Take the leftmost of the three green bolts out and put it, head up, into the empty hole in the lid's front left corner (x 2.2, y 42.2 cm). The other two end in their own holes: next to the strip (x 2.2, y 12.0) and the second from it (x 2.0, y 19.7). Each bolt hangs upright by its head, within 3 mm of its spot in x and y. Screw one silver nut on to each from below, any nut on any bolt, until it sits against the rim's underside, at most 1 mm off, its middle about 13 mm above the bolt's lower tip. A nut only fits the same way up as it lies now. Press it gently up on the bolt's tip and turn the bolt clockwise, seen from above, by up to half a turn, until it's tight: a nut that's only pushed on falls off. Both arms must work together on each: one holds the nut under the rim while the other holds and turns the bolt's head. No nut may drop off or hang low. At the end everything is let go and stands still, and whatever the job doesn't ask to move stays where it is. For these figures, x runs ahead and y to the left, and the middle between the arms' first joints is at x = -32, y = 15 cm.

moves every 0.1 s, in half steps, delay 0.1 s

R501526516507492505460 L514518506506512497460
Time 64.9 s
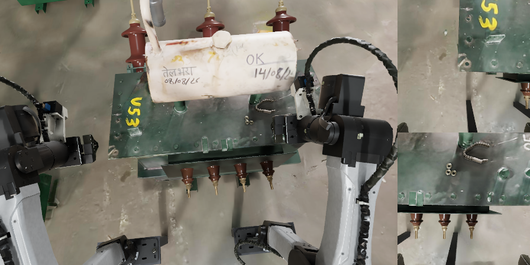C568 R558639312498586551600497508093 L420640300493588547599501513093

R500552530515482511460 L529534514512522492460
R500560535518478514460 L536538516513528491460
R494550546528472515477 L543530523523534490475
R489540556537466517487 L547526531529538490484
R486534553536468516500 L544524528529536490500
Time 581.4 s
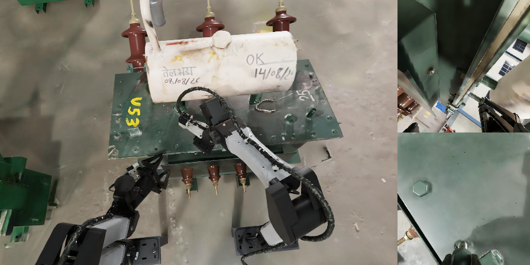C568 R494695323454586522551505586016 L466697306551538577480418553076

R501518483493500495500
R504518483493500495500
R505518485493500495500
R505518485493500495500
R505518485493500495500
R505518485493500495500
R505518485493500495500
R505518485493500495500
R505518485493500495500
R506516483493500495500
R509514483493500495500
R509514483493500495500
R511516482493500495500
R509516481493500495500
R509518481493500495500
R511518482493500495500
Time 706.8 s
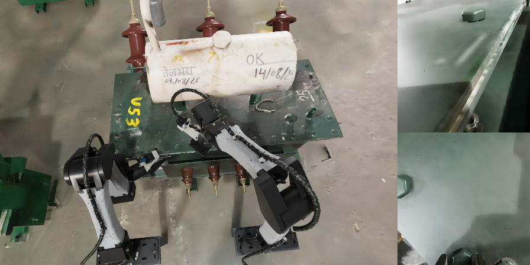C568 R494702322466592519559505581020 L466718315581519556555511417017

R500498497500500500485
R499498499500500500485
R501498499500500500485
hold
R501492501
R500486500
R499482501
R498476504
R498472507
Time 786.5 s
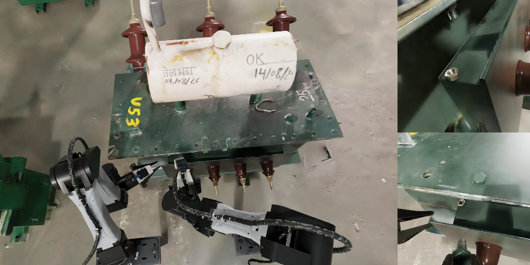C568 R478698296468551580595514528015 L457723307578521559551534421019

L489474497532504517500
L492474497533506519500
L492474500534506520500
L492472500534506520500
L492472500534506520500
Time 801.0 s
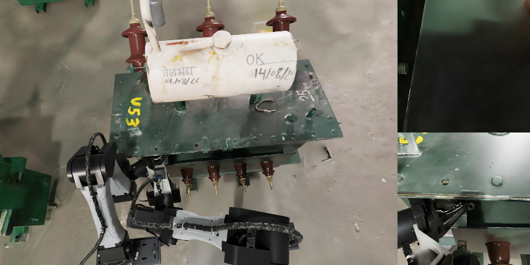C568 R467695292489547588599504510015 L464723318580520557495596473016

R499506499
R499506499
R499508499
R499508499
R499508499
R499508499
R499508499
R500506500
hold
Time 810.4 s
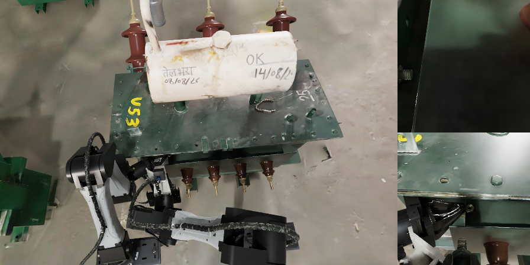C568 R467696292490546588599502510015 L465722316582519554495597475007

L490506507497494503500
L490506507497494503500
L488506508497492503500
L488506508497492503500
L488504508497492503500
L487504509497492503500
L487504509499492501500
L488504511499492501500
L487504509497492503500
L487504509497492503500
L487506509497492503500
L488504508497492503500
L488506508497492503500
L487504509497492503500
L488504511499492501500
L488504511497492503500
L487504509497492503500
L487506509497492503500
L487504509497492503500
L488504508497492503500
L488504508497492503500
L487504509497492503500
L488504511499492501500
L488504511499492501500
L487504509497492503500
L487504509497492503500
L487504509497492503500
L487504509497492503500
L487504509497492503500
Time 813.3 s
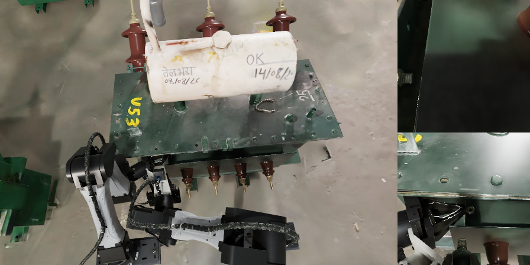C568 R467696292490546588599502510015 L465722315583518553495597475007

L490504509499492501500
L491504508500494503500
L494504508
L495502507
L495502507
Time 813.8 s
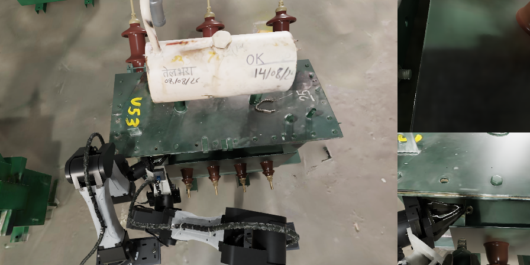C568 R467696292490546588599502510015 L464723315582519554495596474007

L495502507
L495500507
L495500507
L494500505
L494500505
L494500505
L495500507
L495500507
L495500507
L497500506
L497500506
L497500506
L497500506
L497500506
L497500506
L498498504
L498498504
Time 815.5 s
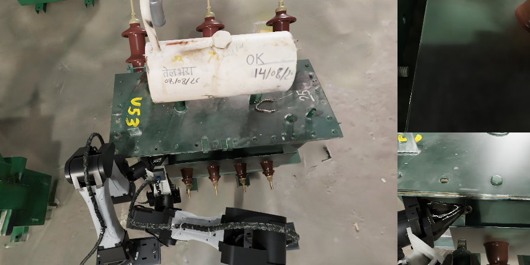C568 R467696292490546588599502510015 L464723316581520555494596474007

L498498504
L498498504
L498498504
L498498504
L498498504
L497498503
hold
hold
hold
hold
hold
L500500500
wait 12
L501502499499500499507
L501502499499500499507
L501502499499500499505
L503504497
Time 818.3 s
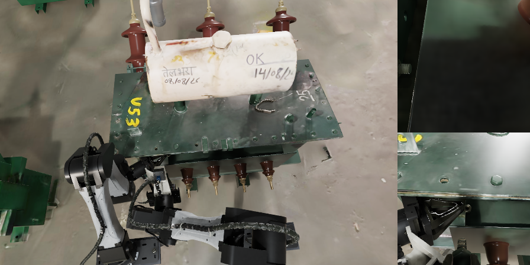C568 R467696292490546588599502510015 L463723317580519556494597475013

L501504499
L501502499
L503504497
L501504499
L503504497
L503504497
L501504499
L503504497
L503504497
L501502499
L503504497
L501504499
L503504497
L503504497
L501504499
L501502499
L503504497
L503504497
L503504497
L503504497
L501504499
L501504499
L501504499
L501504499
L501502499
L501504499
L503504497
L503504497
L502504496
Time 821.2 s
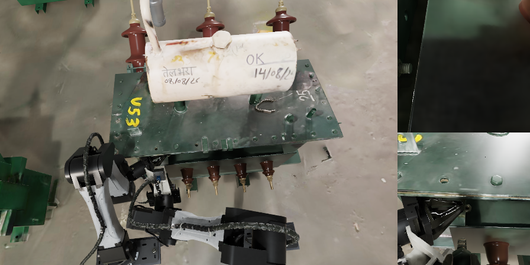C568 R467696292490546588599502510015 L463723317580519556494597475013

L502504496
L502504496
L502504496
L502504496
L502504496
L503504497497500500509
L501504499497500500509
L501504499497500500505
L500504497
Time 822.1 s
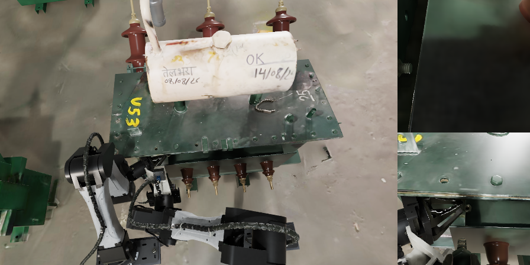C568 R467696292490546588599502510015 L463723317580519556494597475021

L501504499
L501504499
L501504499
L500504497
L500504497
L501504499
L501504499
L501504499
L500504497
L500504497
L501504499
L501504499
L501504499
L501504499
L501504499
L500504497
hold
L500504497
L501504499
L501504499
L500504497
L500504497
L500504497
L501504499
L501504499
L504504499
L504504499
L504504499
L506504500
L507504499
L508502500
L507502502
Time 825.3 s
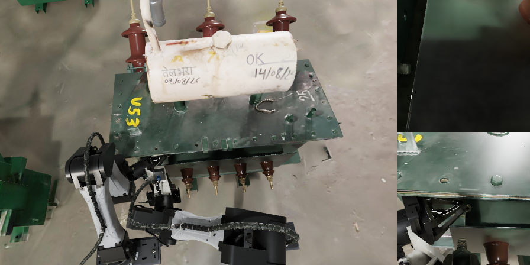C568 R467696292490546588599502510015 L464723317580519556495597474021

L506502500
L504502502
hold
hold
hold
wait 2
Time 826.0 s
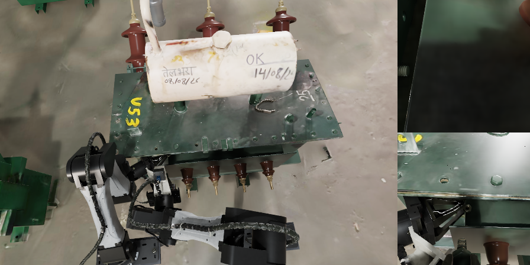C568 R467696292490546588599502510015 L464723317580520556495596474021

hold
hold
hold
L500498500500500500494
L500498500500502500494
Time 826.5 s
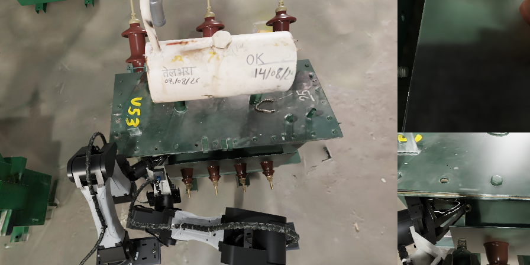C568 R467696292490546588599502510015 L464723317580520557495596474020

hold
hold
L501498499500502500494
L500498497500502500494
hold
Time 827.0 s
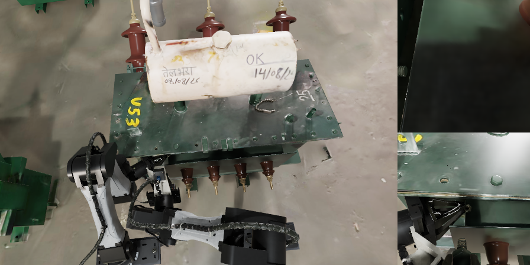C568 R467696292490546588599502510015 L464723317580520557495596474012

L501496499
L501496499
L501496499
L501496499
L501496499
L501496499
L501496499
L501496499
L501496499501502499495
L501496499501502499495
L501498499500502500493
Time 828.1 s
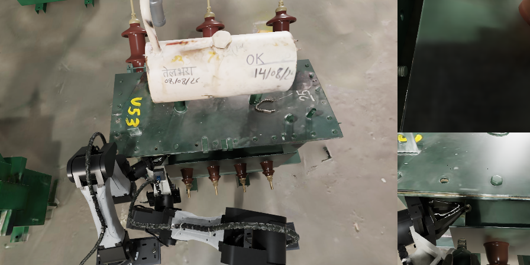C568 R467696292490546588599502510015 L464723317580520557494596474008

L501498499500502500495
L501498499500500500495
hold
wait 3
R508488503493492495490 L500498497
R517476506488484492490 L497498497
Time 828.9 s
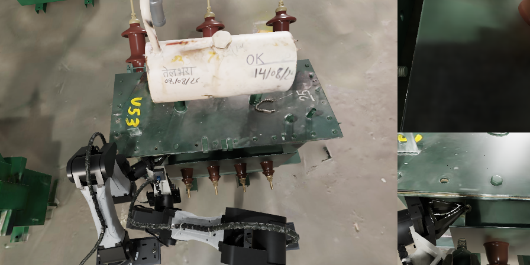C568 R467696292490546588599501510015 L464723317580520557494596474008

R527466508481476491490
R535460514478474490490
R535466514478470488490
R534480510477466486490
R535490509475464482490
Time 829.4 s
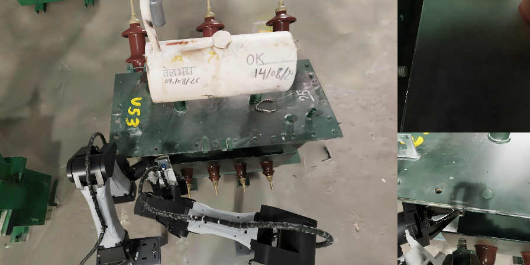C568 R472689296483555582598500520015 L464723317580520557494596474008

R534490510474462483490
R529490511475462485490
R529490511475462488490
R527492508475460488490
R524490511475460488490
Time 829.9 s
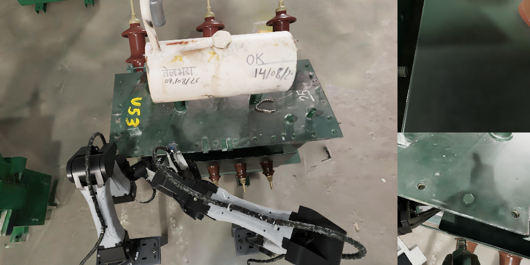C568 R481686302477567570593494536015 L464723317580520556494596474008

R519486512476458492490
R512478516476458495490
R511476517478458496490
R509476519479458498490
R509486519478458496490
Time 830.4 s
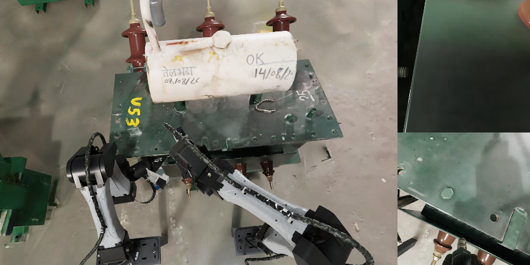C568 R488685309473579555586493551015 L464723316580520556494596474007

R509498519476458495490
R508508517475458493490
R508510517475458493490
R503510519473458495490
R502510517475460496490
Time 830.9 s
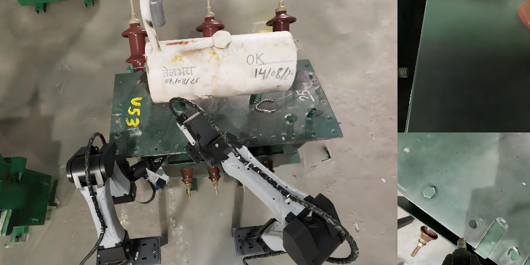C568 R493685317471587539575496566015 L464723316580520556494596474006

R497508506480468499490
R494508500482472501490
R493506498484474501490
R491504505486478502490
R494506505487480504490
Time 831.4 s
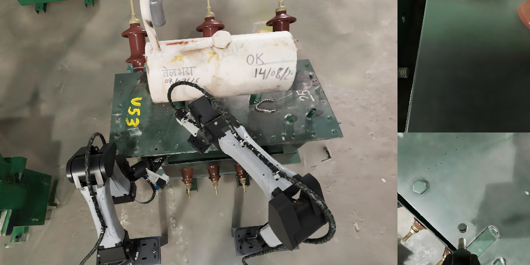C568 R495688322471592526565499576015 L464723316580520556494596474006

R494504500488484505490
R492506494490488507490
R489508491493490507490
R486510491494492508490
R488508492494494508490
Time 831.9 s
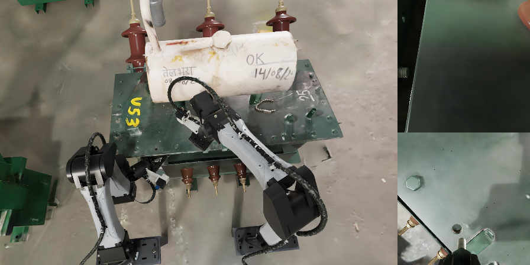C568 R496690323471593521560501580015 L464723316580520556494596474006

R488508492494496508490
R488508492494496508490
R488508492494496508490
R488508492494496508490
R488508492494496508490
R488508492494496508490
R490506492494496505490
R496506493
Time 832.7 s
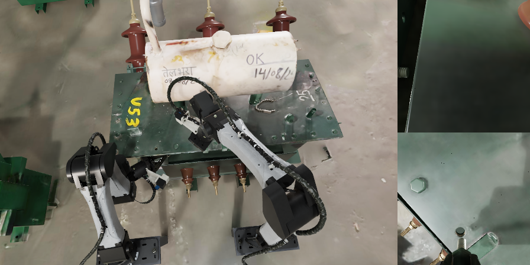C568 R494690323468593519559503581015 L464723316580520556494596474006

R499504496
hold
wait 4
R501506499
R500512500
R500512500
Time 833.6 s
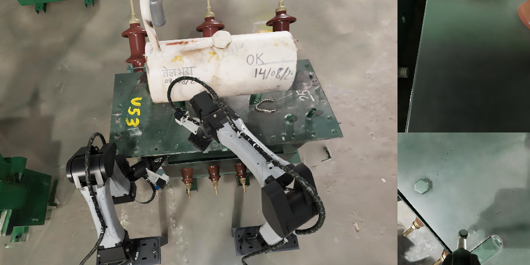C568 R494691322467593518558505581015 L464723316580520556494596474006

R499514501
R497514503
R497512503
R497510503
R497504503
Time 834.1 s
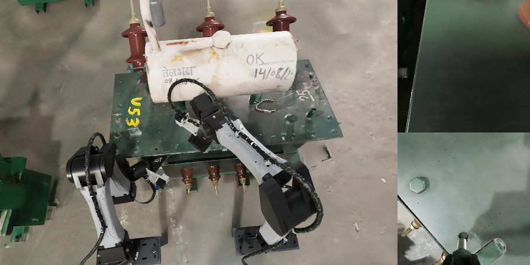C568 R494694322468593517558506581015 L464723316580520556494596474006

hold
hold
hold
hold
R499500501
R498500504
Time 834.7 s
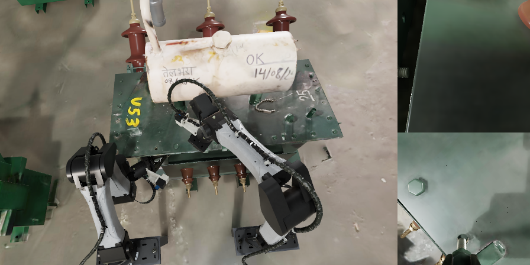C568 R494694322467593517558505581015 L464723316580520556494596474006

R498502504
R498504504
R498504504
R499506501
R500512500
R500518500
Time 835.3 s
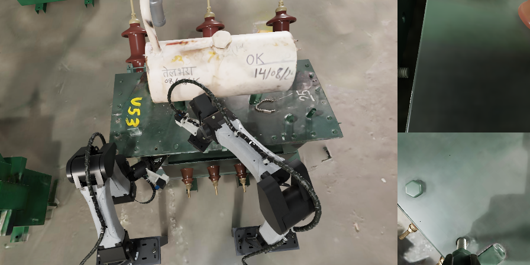C568 R494695323468593517558505581015 L464723316580520556494596474006

R499518501
R499518501
R499514501
R499514501
R497514503
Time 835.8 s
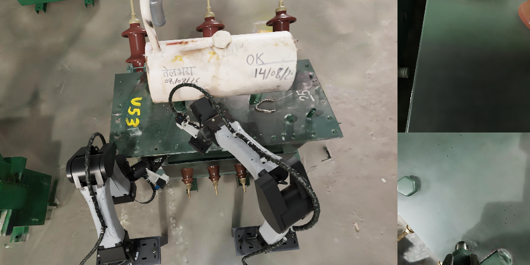C568 R494699322468593517558506581015 L464723316580520556494596474006

R497516503
R497512503
R496512501
R497512500
R497512500
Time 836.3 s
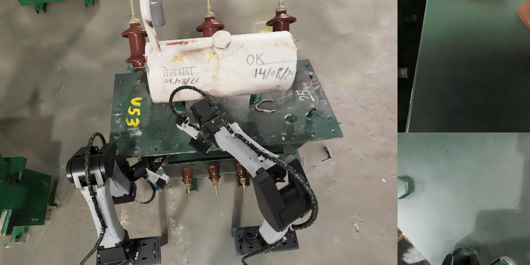C568 R494702322468593517558505581015 L464723316580520556494596474006

R497508500
R497506500
R499506499
R499506499
R499506499
R500506500
R499506499
R500506500
R499506499
R500506500
R500500500
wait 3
R500500500500500500514
R500500500500500500509
